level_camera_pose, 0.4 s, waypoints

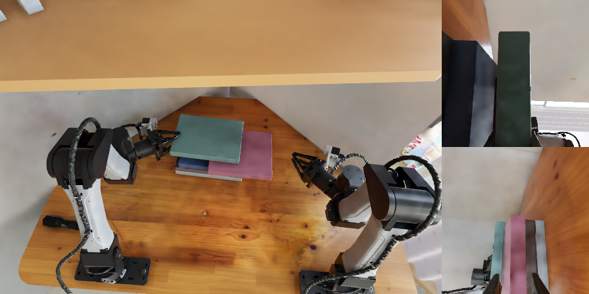R 253 742 440, -63 12 77, 19 98 1, 30. L -131 734 512, 90 4 44, 2 -100 4, 25. Camera 848, 2 84 54, 100 -2 0
R563685360437512577519598501030 L467683378590504544502400504025

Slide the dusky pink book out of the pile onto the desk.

R555685361433506574505600497066 L467683378590504544502400504011
